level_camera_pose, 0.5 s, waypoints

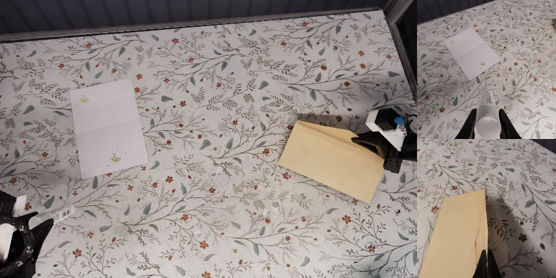R 338 684 246, -72 59 37, 44 -3 90, 2. L -268 543 52, 28 66 70, 93 0 -37, 25. Camera 765, 1 94 34, 100 -1 0
R585671312428559537544497590002 L433636263528566570593500463025

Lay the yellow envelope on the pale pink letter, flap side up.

R560647311427558537545500589000 L433636263528567569593500463012
